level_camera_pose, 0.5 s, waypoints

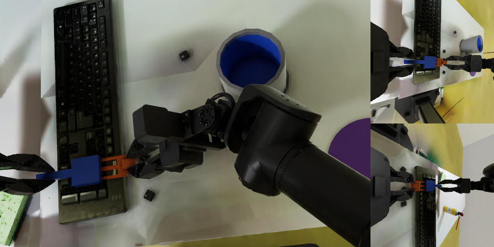R -286 815 189, -81 58 -8, -10 0 99, 16. L -452 810 171, 61 79 6, 11 0 -99, 15. Camera 849, -21 93 30, 98 22 0
R428704297419558492490500599016 L387702293561579506511500401015

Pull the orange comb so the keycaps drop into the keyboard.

R433703298419558492490499599000 L387703293560579507512500401000
